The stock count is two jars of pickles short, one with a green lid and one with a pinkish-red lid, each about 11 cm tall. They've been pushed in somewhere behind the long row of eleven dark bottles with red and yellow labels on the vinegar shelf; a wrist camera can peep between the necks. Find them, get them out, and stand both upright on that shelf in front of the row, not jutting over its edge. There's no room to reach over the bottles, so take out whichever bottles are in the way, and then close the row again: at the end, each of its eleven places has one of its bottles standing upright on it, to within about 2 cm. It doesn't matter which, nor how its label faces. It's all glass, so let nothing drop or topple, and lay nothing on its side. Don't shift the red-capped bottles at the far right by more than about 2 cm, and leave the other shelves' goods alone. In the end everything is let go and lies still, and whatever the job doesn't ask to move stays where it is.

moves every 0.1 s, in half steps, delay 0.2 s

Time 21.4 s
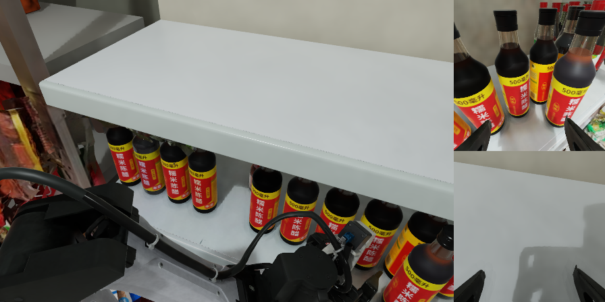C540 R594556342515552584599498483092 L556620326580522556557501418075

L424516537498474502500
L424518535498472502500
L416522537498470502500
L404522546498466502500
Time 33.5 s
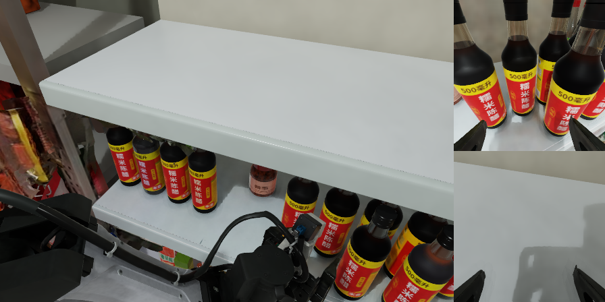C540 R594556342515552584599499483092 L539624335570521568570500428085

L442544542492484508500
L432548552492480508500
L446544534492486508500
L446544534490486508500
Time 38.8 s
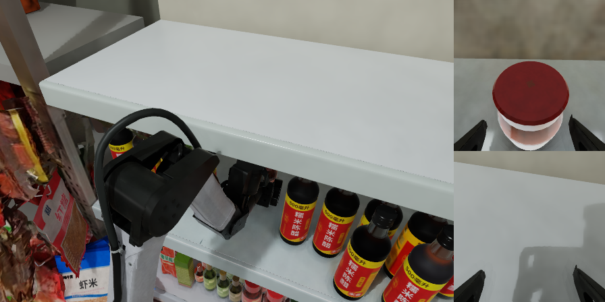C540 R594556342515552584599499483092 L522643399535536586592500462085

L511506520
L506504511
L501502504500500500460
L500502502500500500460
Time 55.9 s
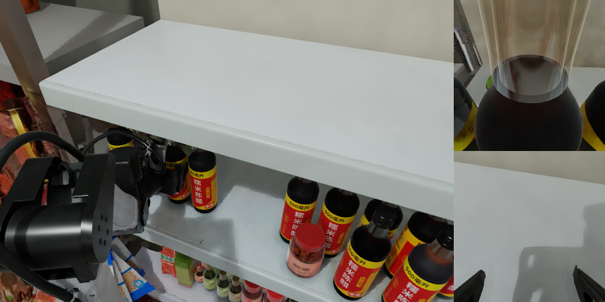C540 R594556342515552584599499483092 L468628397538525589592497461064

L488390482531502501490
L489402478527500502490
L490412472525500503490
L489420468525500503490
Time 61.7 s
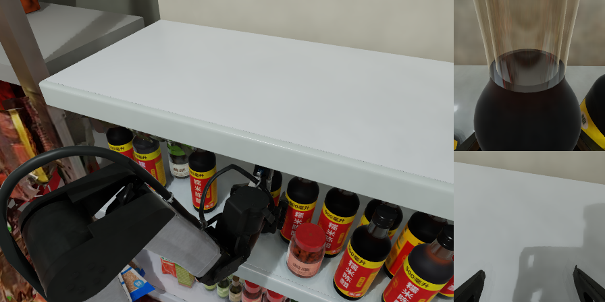C540 R594556342515552584599499483092 L522629373538523590592501461075

L498486498
L498486498
L498486498
L498490500
L498494500
L498494500
L498494498
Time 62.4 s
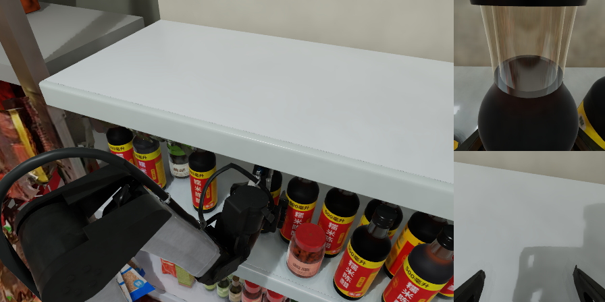C540 R594556342515552584599499483092 L521628373538523590592500461075

L498494500
L498494500
L498494500
L498494500
L498494500
L498494500
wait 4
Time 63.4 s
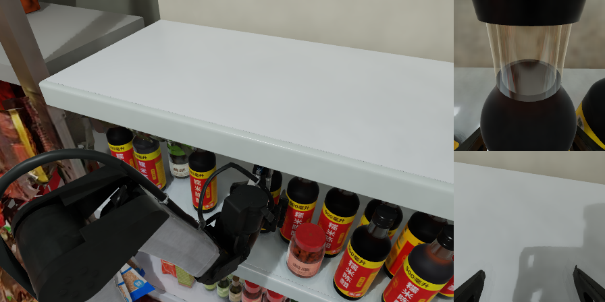C540 R594556342515552584599499483092 L521627373538522590592500461075

L496498491
L493496479
L488496472
L486506464
L480518464495498505500
L478520464495496505500
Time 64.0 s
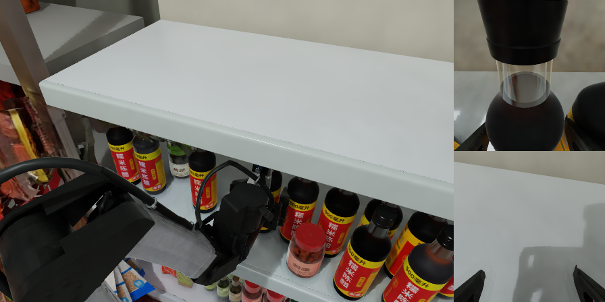C540 R594556342515552584599499483092 L522623371540520590592499460075

L476516464497496503500
L476516464497496503500
L468520468495498503500
L463522469495498503500
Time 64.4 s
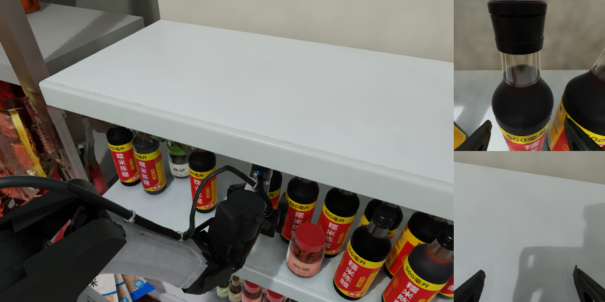C540 R594556342515552584599499483092 L520622366540520589591500459075

L453522472497502503500
L445524473497504503500
L432526480497508503500
L420528491497508503500
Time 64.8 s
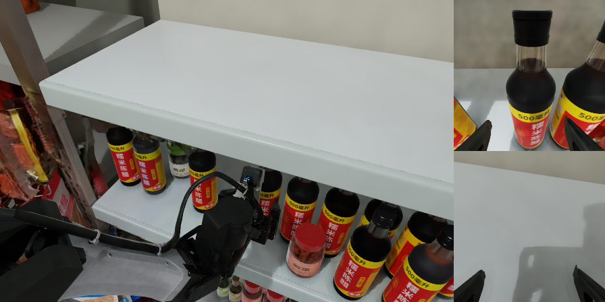C540 R594556342515552584599499483092 L515621362541519589591500459075

L418528502497508505500
L426530508495508505500
L433530511495508505500
L439532511493510506500
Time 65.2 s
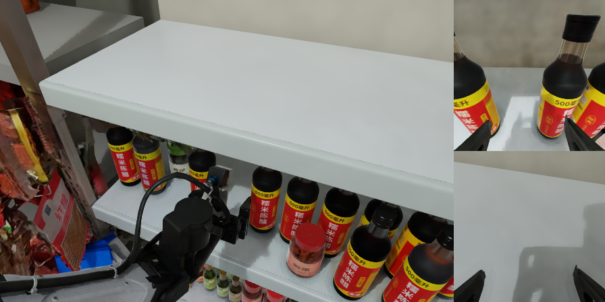C540 R594556342515552584599499483092 L500620363539518590592499461075

L441532511493510506500
L443532511493510504500
L444532508493510504500
L444532508490510502500
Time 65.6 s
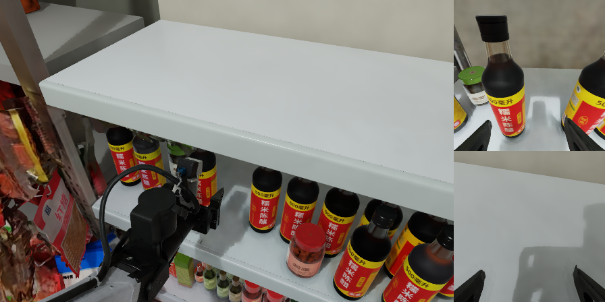C540 R594556342515552584599499483092 L486620368536517592593500464075

L443532511490512502500
L442524515490512502500
L467516509494514501500
L468498513500514500500
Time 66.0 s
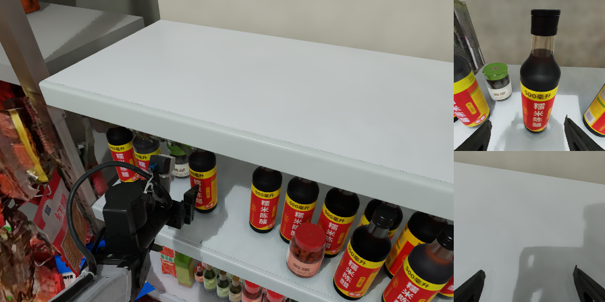C540 R594556342515552584599499483092 L472622372533520592594500467075

L454494516500510500500
L455492518502508500500
L453492519502510500500
L443496521502510500500
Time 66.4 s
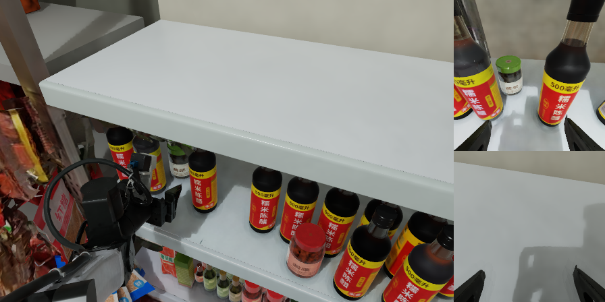C540 R594556342515552584599499483092 L463624374533523591594499466075

L436494524502510500500
L440494526504512499500
L448496526504512499500
L456498524504512499500
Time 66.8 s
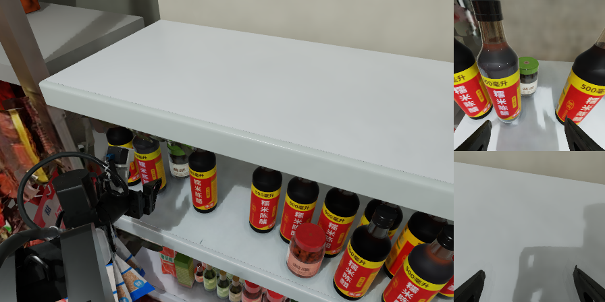C540 R594556342515552584599499483092 L451623378534523591594498466075

L464500520504510499500
L478500513504508499500
L493504516502506500500
L503508522
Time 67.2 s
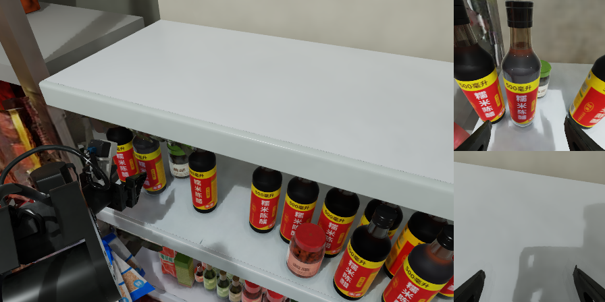C540 R594556342515552584599499483092 L443622382536521591593498463075

L504510526
L503512524
L505512523495502497500
L503512524
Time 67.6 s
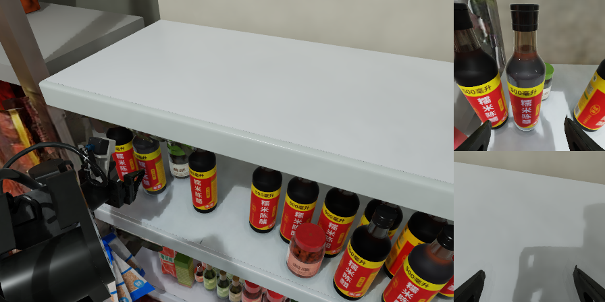C540 R594556342515552584599499483092 L442622385538520591592500462075

L503514524
L503516522495498497500
L502514516
L501510512
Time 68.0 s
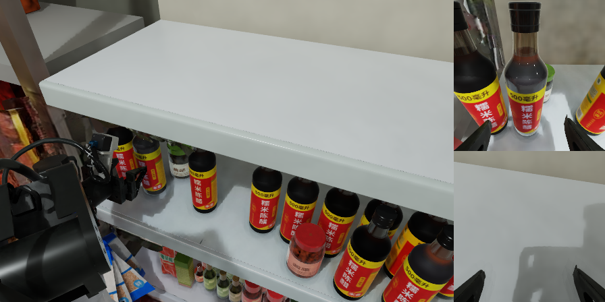C540 R594556342515552584599499483092 L443623388539520590592500461075

L500510510
L502510510
L502510508
L502510508
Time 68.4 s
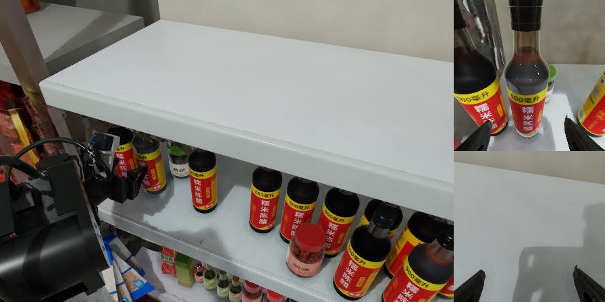C540 R594556342515552584599499483092 L443623388538521590592500461075

L502510508
L502510508
L502510508
L502510508
L499508506
L499504504
hold
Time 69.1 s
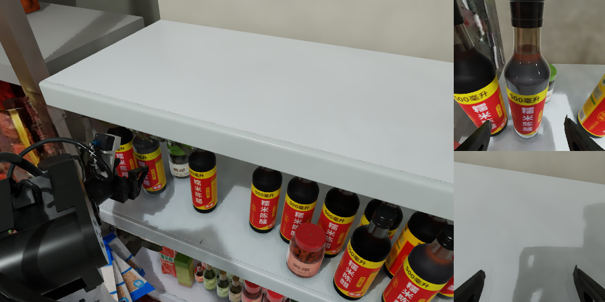C540 R594556342515552584599499483092 L443624389538521590592499461075

hold
hold
L508506519498502500500
L516512537
L521516551
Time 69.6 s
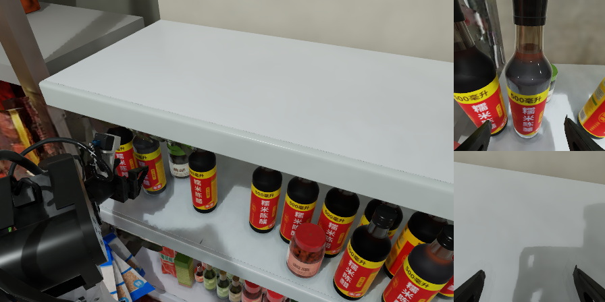C540 R594556342515552584599499483092 L443624390538521590592498461075

L520518555
L515516548496496499500
L511514543498494498500
L508510535
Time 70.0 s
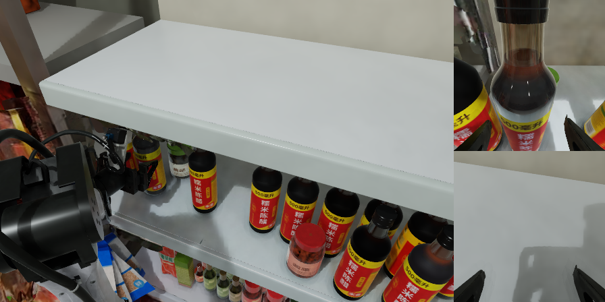C540 R594556342515552584599499483092 L448626398540522589591499459075

L507512533
L503508522
L499504513
L497502503498498498460
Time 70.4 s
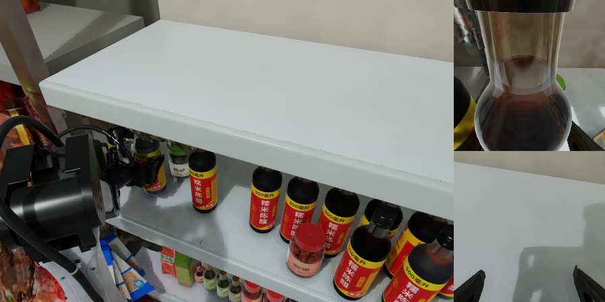C540 R594556342515552584599499483092 L450628404539522589592499460075

L498504500498498500460
L500504500498500500460
L500504498498500500460
L500504498498500500460
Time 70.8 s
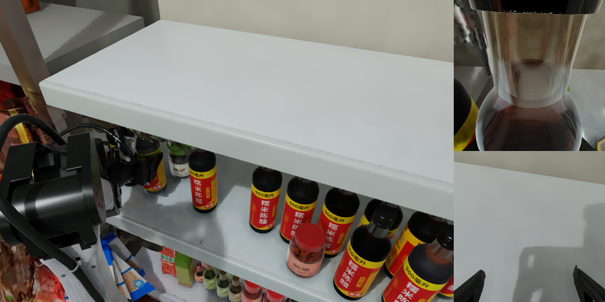C540 R594556342515552584599499483092 L450628405538522590592498461064

L500468502509504502490
L501432506517506504490
L508408498522508505490
L514384491528508508490
L520380477528508508490
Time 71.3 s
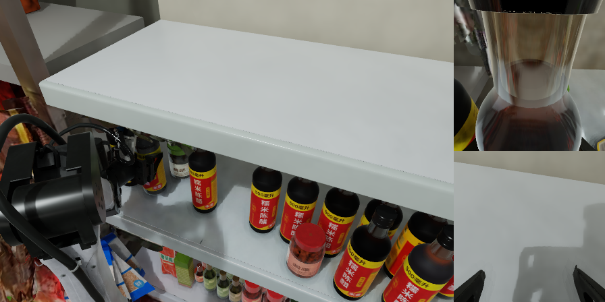C540 R594556342515552584599499483092 L450628405538523590592498461064

L524378468531506510490
L533390446528506508490
L541412425524504505490
L545434414519504504490
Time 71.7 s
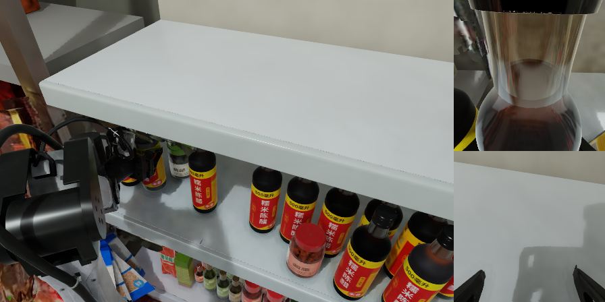C540 R594556342515552584599499483092 L451621403538521590592499461064

L545444414517502504490
L536444431519502504490
L534442433521500503490
L535442429521500503490
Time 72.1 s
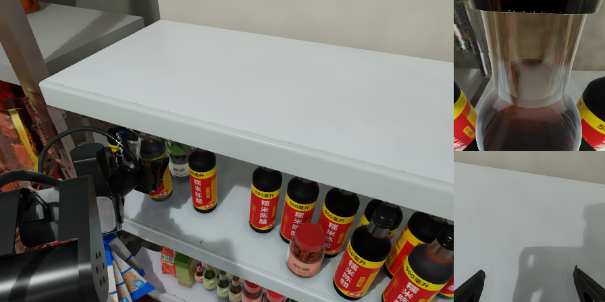C540 R594556342515552584599499483092 L457619390538521590592499461064

L529446444519500504490
L535444445521504503490
L537446445521502503490
L553448435521506503490
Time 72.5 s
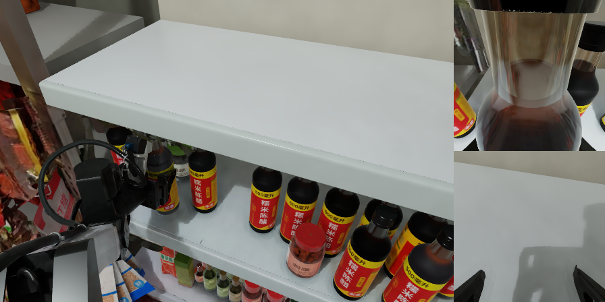C540 R594556342515552584599499483092 L463618380538521590592499462064

L564446439521508502490
L548446457523506501490
L548446467522504499490
L555450471520504498490
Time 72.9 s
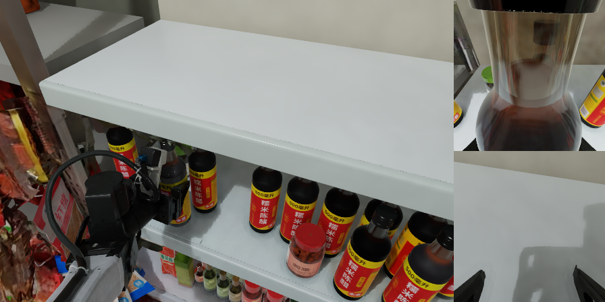C540 R594556342515552584599499483092 L472617370542521588590499457064

L544454478518504496490
L546454488517502494490
L551452497519500494490
L564450510519498492490
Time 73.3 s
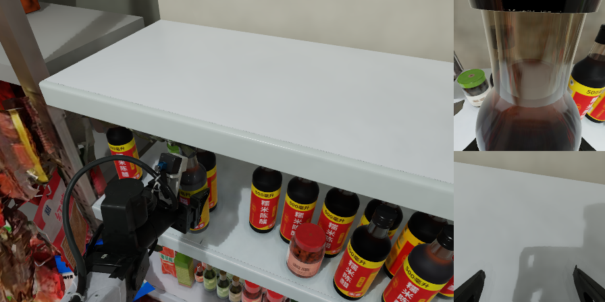C540 R594556342515552584599499483092 L483617365548520586587500452064

L565452525516494490490
L546456541512486491490
L530444553516480488490
L518422562522478487490
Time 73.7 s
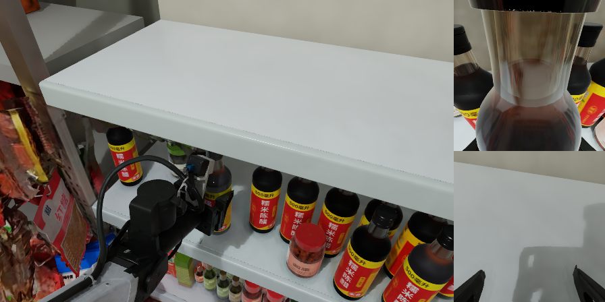C540 R594556342515552584599499483092 L496619365552521583585500447064

L518404564527480484490
L517400560529484483490
L516408554527486484490
L515418548526488486490
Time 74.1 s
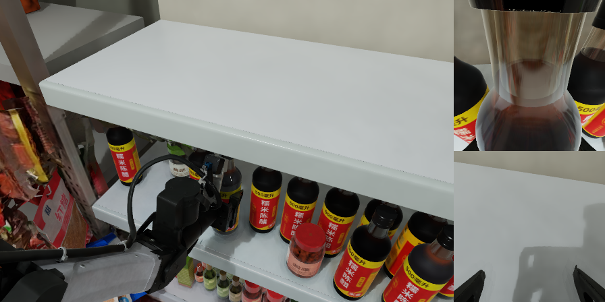C540 R594556342515552584599499483092 L500624371546524586588500453064

L514422546524490487490
L514422544526490486490
L514418544525492484490
L513418542525492484490
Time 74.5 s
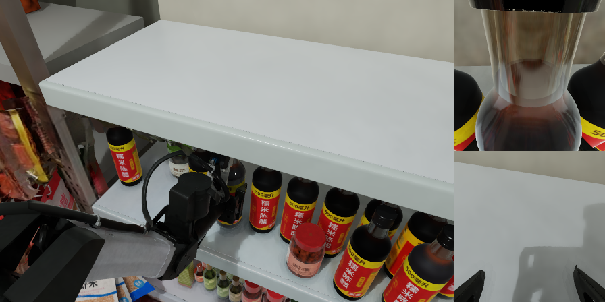C540 R594556342515552584599499483092 L502625376542524588590500457064

L511418541525492484490
L509442531520494489490
L505462521515496493490
L503472516513498493490
